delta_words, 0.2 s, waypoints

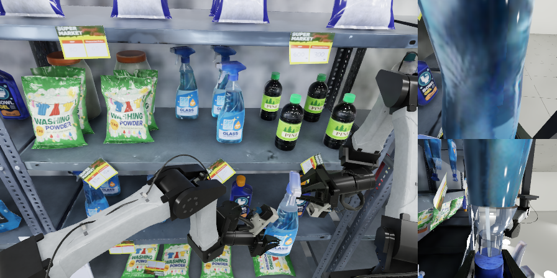R 242 464 475, -98 20 -7, 7 0 -100, 30. L 225 644 468, 97 19 13, 14 -2 -99, 44. Camera 873, 2 55 84, 100 -3 0

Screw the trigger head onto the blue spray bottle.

R down 2 near 3 tipaway 0 close 30 L close 41
